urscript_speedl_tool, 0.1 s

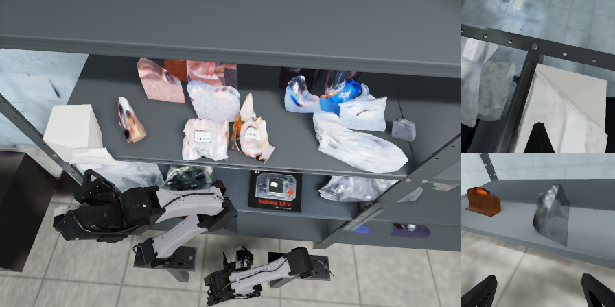R 42 1380 273, -31 32 90, 95 10 29, 91. L -333 655 312, -57 17 80, -26 -96 2, 0. Camera 1444, 2 87 50, 100 -2 0

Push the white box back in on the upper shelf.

speedl(in_tool([0.000, 0.000, 0.000, 0.00, 0.00, 0.00]), a=5) # right
rq_move(0) # right
speedl(in_tool([-0.002, -0.003, -0.002, 0.00, 0.00, 0.00]), a=5) # left
rq_move(255) # left
